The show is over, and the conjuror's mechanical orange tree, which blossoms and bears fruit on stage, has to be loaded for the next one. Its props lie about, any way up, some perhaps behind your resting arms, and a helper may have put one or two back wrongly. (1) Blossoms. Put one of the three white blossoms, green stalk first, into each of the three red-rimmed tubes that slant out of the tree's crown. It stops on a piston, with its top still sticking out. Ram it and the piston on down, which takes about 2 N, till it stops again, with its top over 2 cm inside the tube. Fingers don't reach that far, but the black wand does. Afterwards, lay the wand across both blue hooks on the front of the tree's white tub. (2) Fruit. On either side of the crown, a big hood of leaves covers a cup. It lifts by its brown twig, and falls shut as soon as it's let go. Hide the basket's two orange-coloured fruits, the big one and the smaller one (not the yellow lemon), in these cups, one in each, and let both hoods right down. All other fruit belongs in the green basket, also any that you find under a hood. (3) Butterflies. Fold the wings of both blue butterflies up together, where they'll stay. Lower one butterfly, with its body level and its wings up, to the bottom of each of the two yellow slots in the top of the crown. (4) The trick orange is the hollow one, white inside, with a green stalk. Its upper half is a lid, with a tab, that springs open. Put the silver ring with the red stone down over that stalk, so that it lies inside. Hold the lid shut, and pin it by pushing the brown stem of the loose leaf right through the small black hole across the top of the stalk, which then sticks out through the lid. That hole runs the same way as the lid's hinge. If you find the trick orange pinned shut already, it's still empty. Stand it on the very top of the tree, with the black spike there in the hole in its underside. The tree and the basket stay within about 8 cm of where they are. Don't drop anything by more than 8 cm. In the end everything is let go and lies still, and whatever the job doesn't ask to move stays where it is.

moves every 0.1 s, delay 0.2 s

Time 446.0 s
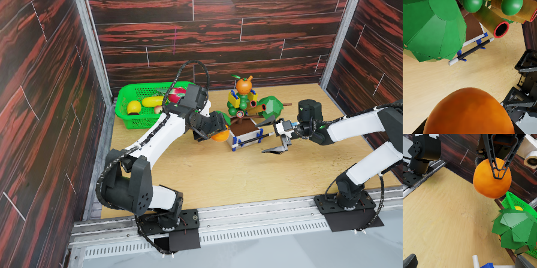C543 R551668420403520487478450584091 L518658420557567548579439491070

L526509503507499488490
L522501508508498488490
L521496510509497488490
L519499508508498489490
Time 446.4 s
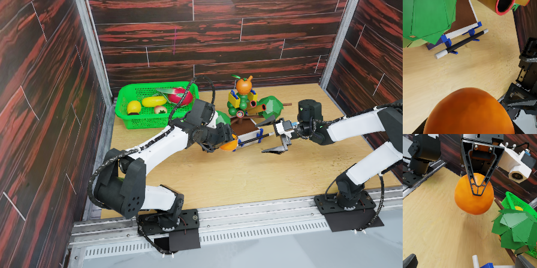C543 R551668420403520487478450584091 L526667416564562546574433488070

L517500507507498490490
L514498508507498491490
L513497508506498492490
L512497508505498493490
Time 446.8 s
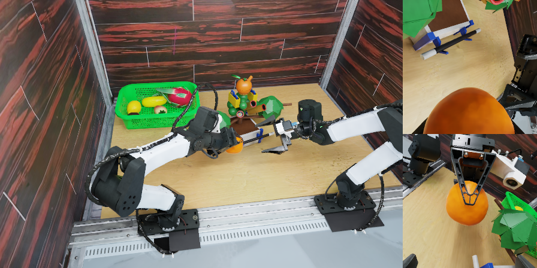C543 R551668420403520487478450584091 L531670415568556547569429485070

L511499508505498494490
L510500506504498494490
L510501506504498494490
L508498506504498495490
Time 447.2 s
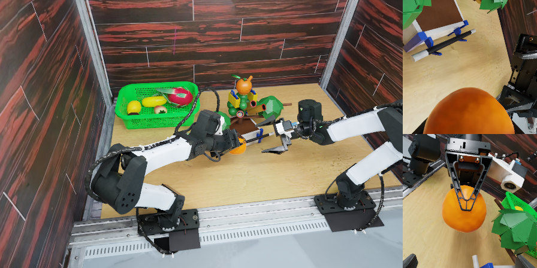C543 R551668420403520487478450584091 L533671415570553548567427483070

L506496507504498496490
L504494507504498496490
L503496506503498497490
L503497506503499497490
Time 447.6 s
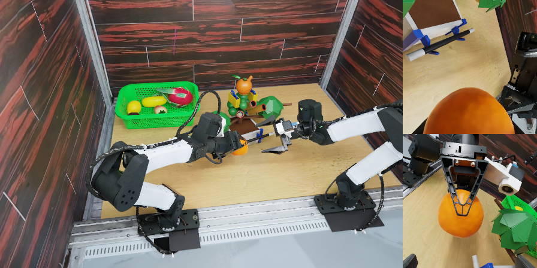C543 R551668420403520487478450584091 L534672416571551549565426482070

L503497505502499497490
L503497505502499497490
L503498505502499497490
L502498505502498497490
L502498505502498497490
L502498505502499498490
L502497505502499497490
L503497505503499497490
L503497505503499498490
L503497505503499498490
L502497505502499498490
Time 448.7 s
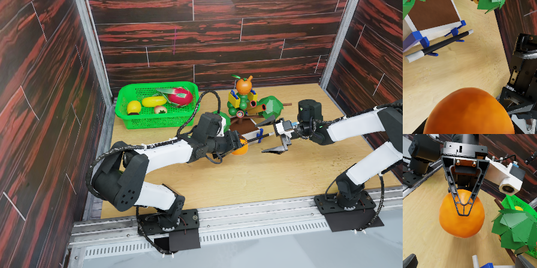C543 R551668420403520487478450584091 L535672416571551549565426482070

L502497505502499498490
L502497505502499497490
L503497505502499498490
L503497504502499498490
L503497505502499498490
L502497505502499498490
L502497505502499498490
L503497505502499498490
R488503497 L503497505502499498490
R476505494 L502497505503499498490
R468505493 L502497505503499498490
R469501498502502502500 L502497505503499497490
R476495503503503503500 L503497505502499497490
R480494505504504504500 L503497505503499497490
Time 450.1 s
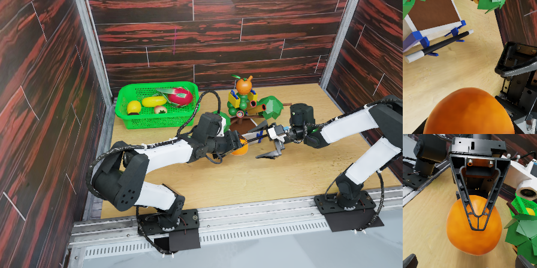C543 R543672415404523482473454585091 L535672416571551549565426483070

R483493504504504504500 L503497504503499498490
R484495503503503503500 L502497505502499498490
R488494504503502503500 L502497505502499498490
R490493505503502503500 L502497505502499498490
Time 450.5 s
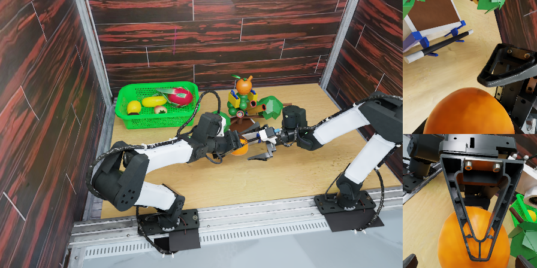C543 R537673415404523484475453585091 L535672416571551549565426482070

R491494503503502503500 L503497504502499498490
R491495502502501503500 L502497505502499498490
R490496501502501503500 L502497505502499498490
R490495502502501503500 L502497505502499498490
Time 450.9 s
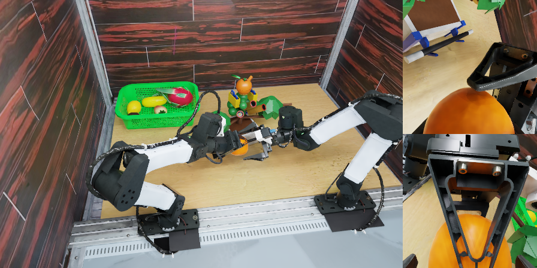C543 R534673415404523485475453585091 L535672416571551549565426482070

R492494502502501503500 L503497504502499498490
R495493503503501504500 L503497504502499498490
R498493503503502504500 L502497504502499498490
R499493502502501503500 L502496505502499497490
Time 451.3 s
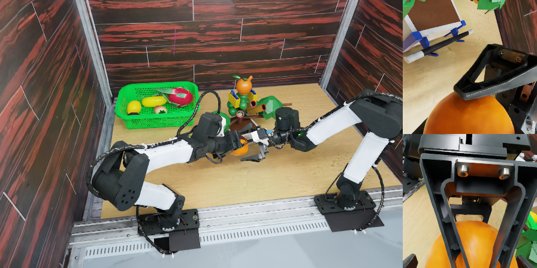C543 R532674415404523485476453585091 L535672416571551549565426482070

R499494502502501503500 L502496505502499497490
R500494501502501503500 L502496504502499498490
R500495501502501503500 L502497503502499498490
R500495501502500503500 L502498504502499498490
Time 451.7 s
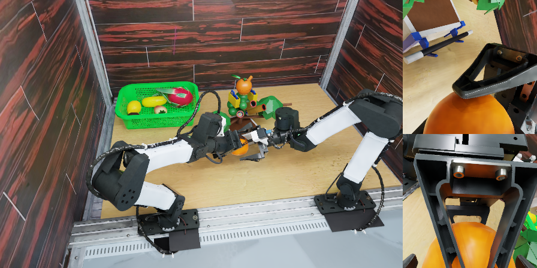C543 R532673415404522486476452585091 L535672416571550549565426482070

R500495501 L502498504502499498490
R500496501 L502498504502499498490
R500496501 L502498503
R500496501 L501498504
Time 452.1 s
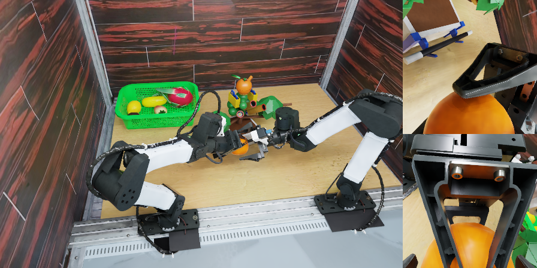C543 R531673415403522486477452585091 L535671416571550549565426482070

R500495501 L501498504
R500495501 L501498504
R500496500 L502498503
R501496500 L502498503
R501497500 L501499503
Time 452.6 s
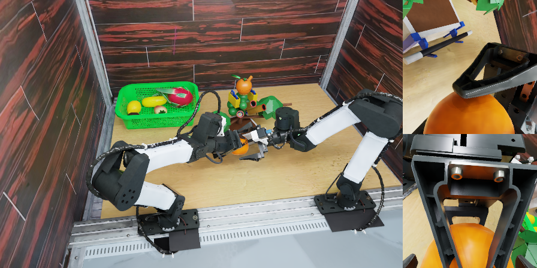C543 R531673415403521486477452584091 L535671416571550550565426482070

R501497500 L501500503
R501497500 L500500503
R501497500 L500500502
R501497500 L500500502
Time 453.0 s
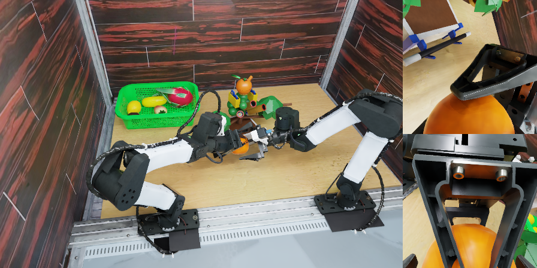C543 R531672415403521486477451584091 L535671416571549550564426481070

R501498500
L501500502
L500500502
L500500502
L500500502
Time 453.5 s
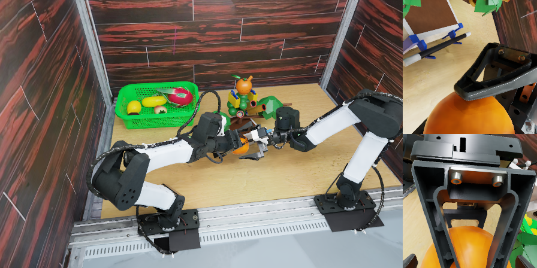C543 R531672416403520486478450584091 L535671416571549550564426481070

hold
R501501499
R501501499499500499462
R501502499499500499462
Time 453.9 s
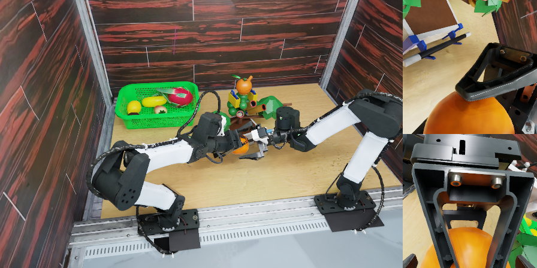C543 R531671416403520486478450584091 L535671417571549550564425481070

R501502499500500499480
R501502499499500499489
R501502499499500499489
R501502499499500499489
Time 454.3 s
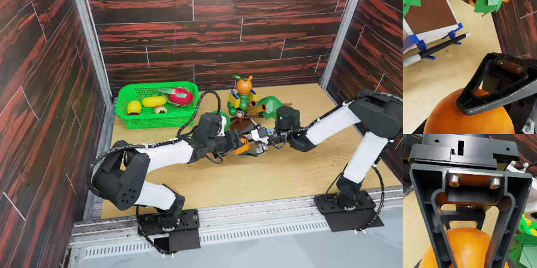C543 R531672416403520487478450584065 L535671417572548550564425481070

R501502499
R501502499
R501502499
R501502499
R501501499
R501501499
R501502499
R501501499
R501501499
R501501499
R501501499
R501501499
R501501499
R501501499 L500499501500500500523
L500499501500500500523
L501500500500500500516
R500498500 L501501497
R499496500 L501502496
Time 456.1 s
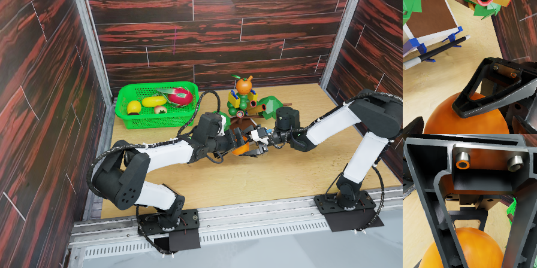C543 R532673415403522486477452585065 L535670418571547552564425481091

R499496500 L501503496498502500500
R499496501 L492498490498502500500
R499496501 L484493483497503500500
R499496501 L476489477497503501500
